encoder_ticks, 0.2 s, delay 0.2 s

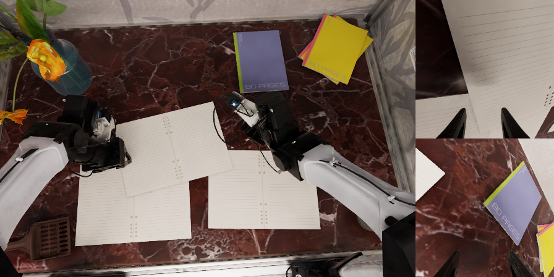R joints 25 102 56 -2 13 -36, 420 -151 74, 69 8 -72, 61 -60 52, 58. L joints -8 103 66 -50 14 -14, 311 214 44, 1 -26 -97, 8 -96 26, 41. Camera 154 8 758, 27 -3 -96, -6 -100 2
2329,3206,2684,2022,2191,1643,58,1958,3224,2795,1484,2212,1893,41

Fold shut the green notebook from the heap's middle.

2484,3237,2757,1878,2159,2318,84,1960,3213,2776,1492,2212,1896,41
